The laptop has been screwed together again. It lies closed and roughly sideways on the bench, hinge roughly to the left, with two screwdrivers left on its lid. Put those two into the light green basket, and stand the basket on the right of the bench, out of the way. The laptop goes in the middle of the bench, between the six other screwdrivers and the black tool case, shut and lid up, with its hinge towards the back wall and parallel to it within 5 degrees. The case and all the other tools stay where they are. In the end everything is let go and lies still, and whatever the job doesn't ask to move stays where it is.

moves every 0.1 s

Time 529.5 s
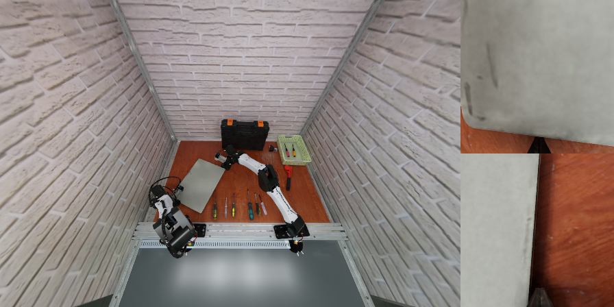C551 R481722396443581513534509594000 L406722322488597523589520460000

R502502493496500500500 L496490520505502502500
R501503490495499500500 L496488525508502502500
R500503487494499500500 L496487528509502502500
R501503484493499499500 L496487532510503501500
R502504481491499498500 L497487539511505501500
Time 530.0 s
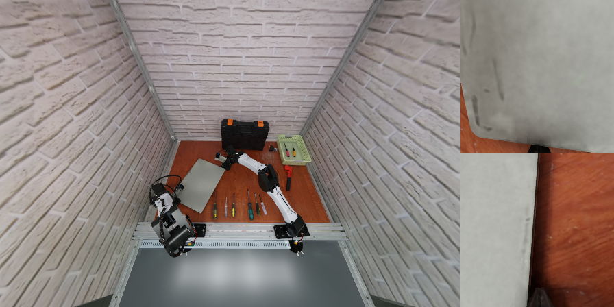C551 R481722396443581513534509593000 L407722325489597523589520458000

R506504482490500497500 L497487543511507500500
R509503482489502497500 L498488546512508500500
R512502482488503496500 L499489548512510499500
R515502482487504495500 L501489550512511499500
R518502481487505493500 L502489552512512498500
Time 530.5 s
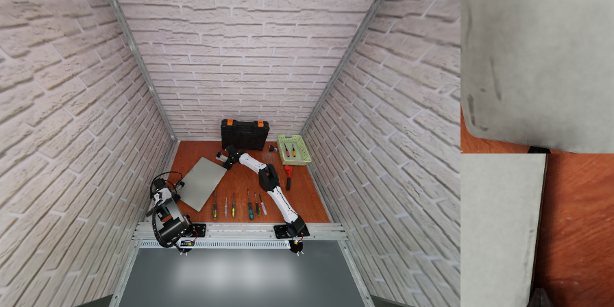C551 R483722397443581512538513592000 L405722331490597522586520453000

R520501481486506493500 L504488553513513498500
R522501481486507492500 L506489552513514498500
R523501480486507491500 L508489552513514498500
R523501480486507491500 L509489553512515497500
R524501480487507491500 L511489553512515497500
